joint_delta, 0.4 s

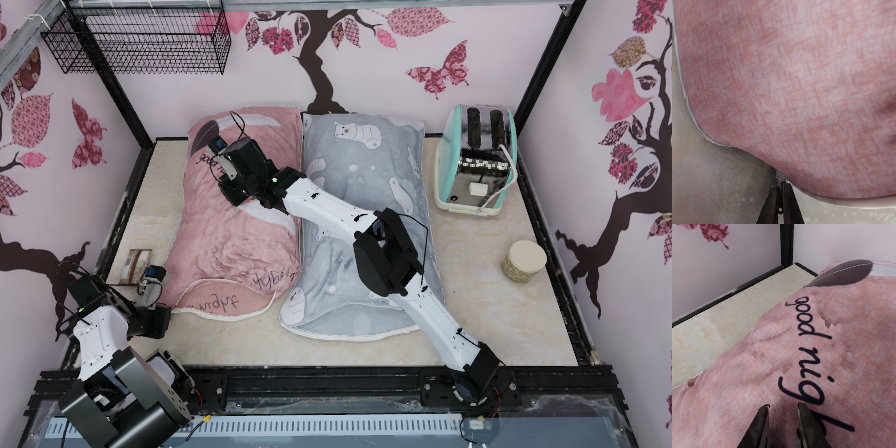R joints 51 144 134 -23 -1 0, 443 226 165, 54 65 -53, 77 -64 0, 20. L joints 43 54 21 -43 22 52, 161 363 21, 44 -12 -89, -21 -98 3, 4. Camera -175 -39 869, 57 1 -82, -1 -100 -2

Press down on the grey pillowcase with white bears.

R499507514530500499499 L492487505493479486517
